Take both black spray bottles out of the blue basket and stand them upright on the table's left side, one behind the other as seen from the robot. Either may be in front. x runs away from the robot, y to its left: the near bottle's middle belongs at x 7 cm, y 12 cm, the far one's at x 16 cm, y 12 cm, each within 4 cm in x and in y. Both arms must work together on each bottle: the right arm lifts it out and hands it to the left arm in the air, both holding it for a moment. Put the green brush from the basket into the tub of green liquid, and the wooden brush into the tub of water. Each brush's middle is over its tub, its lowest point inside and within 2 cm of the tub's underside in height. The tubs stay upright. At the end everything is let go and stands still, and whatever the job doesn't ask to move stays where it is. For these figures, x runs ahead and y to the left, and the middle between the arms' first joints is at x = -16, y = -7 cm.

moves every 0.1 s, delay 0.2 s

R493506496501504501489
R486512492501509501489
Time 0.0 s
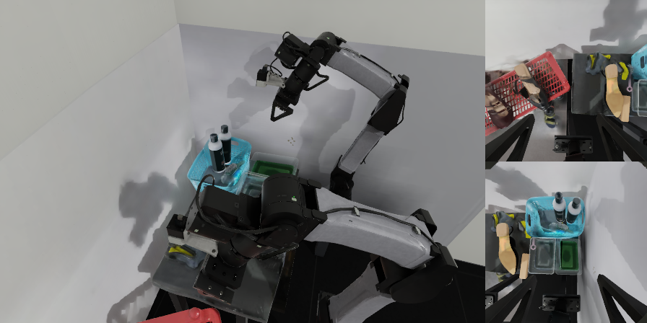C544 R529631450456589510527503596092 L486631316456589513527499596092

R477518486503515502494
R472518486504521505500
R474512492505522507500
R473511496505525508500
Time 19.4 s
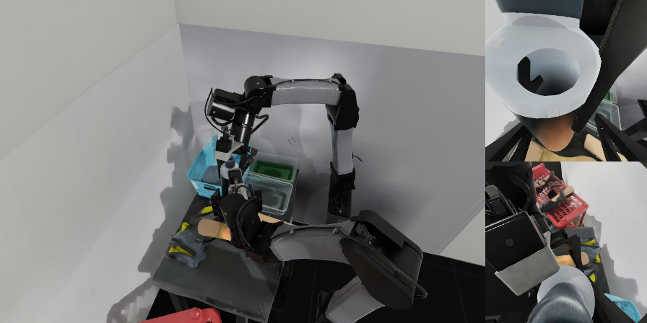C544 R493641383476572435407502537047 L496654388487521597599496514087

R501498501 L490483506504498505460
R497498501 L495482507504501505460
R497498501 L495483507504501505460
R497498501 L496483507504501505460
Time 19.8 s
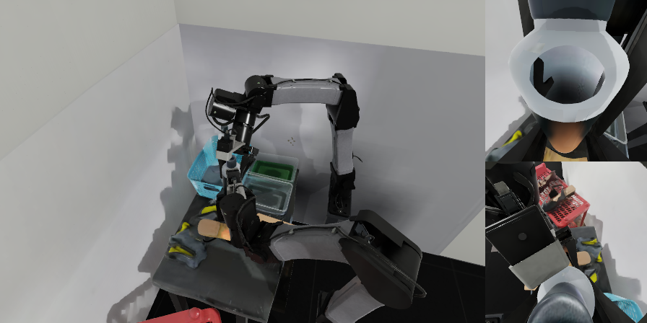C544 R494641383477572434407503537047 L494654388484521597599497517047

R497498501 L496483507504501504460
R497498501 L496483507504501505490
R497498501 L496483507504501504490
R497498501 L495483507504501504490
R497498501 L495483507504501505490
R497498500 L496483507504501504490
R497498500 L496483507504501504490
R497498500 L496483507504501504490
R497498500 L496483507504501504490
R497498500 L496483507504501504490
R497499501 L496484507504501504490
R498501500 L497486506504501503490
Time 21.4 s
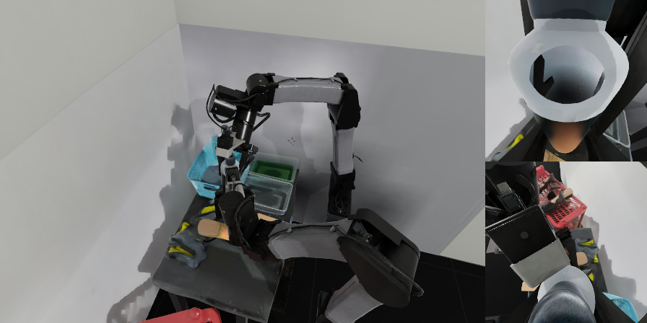C544 R493639384474571434407500537047 L493652389484519597599498516047

R501505498 L500490503503501502490
R501505498 L500490503503501502490
R501505498 L500490503503501502490
R501505498 L500491503503501502490
R501505498 L500491503502501502490
R501505498 L500491503
R501505498 L501491503
R501505498 L501491502
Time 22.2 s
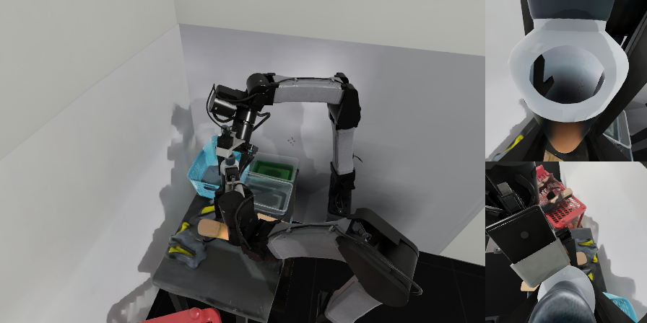C544 R493639384473571435407499537047 L493652389484519597599499516047

R501505498500500498530 L501491502
R501505498500500498530 L501491502
R502506498500500497526 L501492502
R505508500501500495500 L499495500
R507510501501501494500 L499497499
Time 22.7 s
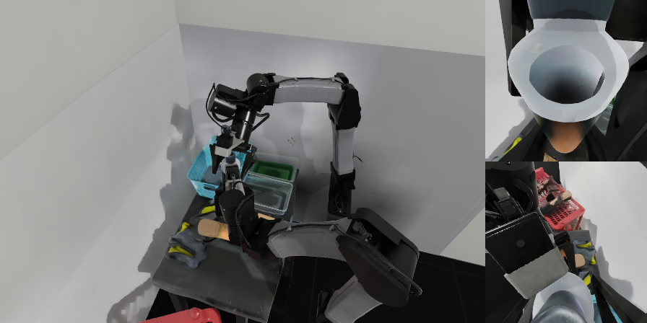C544 R492639383472570434407497537075 L493651390485518597599498516047

R507510502501501494500 L499497499
R507510502501501494500 L499497499
R508511502501501493500 L499497499
R513512513502501492500 L499497499
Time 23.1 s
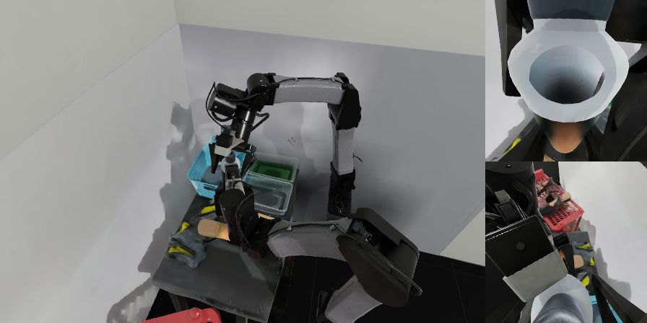C544 R492638383471569434407496537075 L493651390485518597599498516047

R517513525502501492500 L499497499
R523514537502502492500 L497502490501499502490
R529518547502503490500 L496507482
R531521544501503488500 L496510478
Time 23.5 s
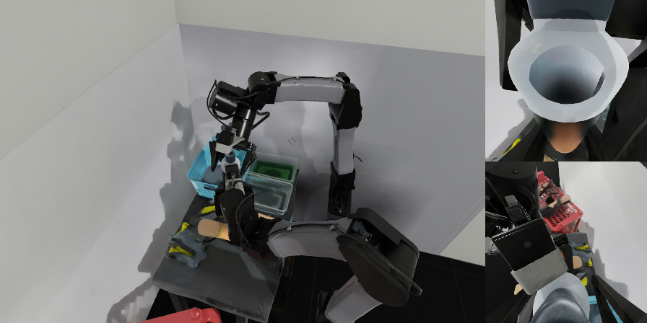C544 R492636385468567433407493536075 L493650390485517597599498515047

R529524535500505487500 L495520467501498500490
R527528528499508486500 L497528461500498499490
R526529526499511486500 L499532457500498499490
R519524520499510488500 L502524468
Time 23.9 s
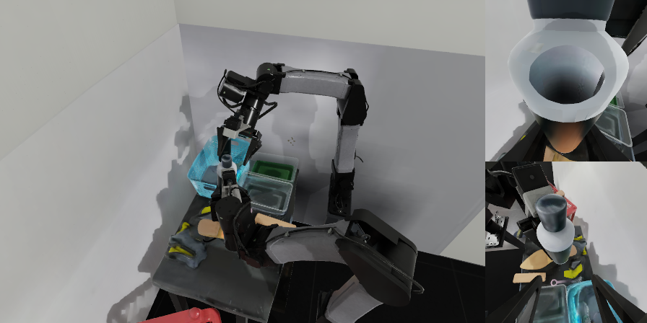C544 R495637398464567435409491541075 L490651384483515598599499517046

R514522520499512490500 L503523469501500500490
R511524522498515490500 L502525467
R512527526498518489500 L500532459500499498490
R510524523498515490500 L502531467
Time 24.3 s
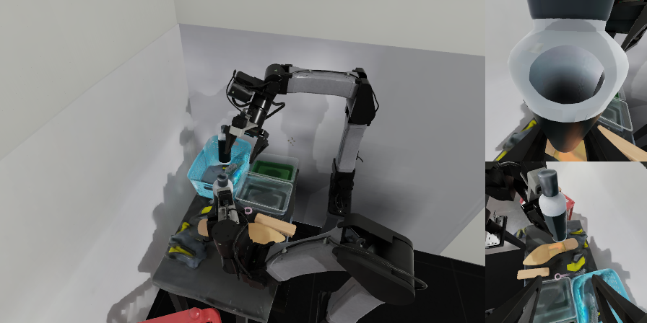C544 R500639403460567437413494548075 L488656374481513597598499520046

R509524523499516490500 L505531469500500497490
R509526525499517490500 L505531467
R511529528499520489500 L503535460501500497490
R509527525500517490500 L505530468500500496490
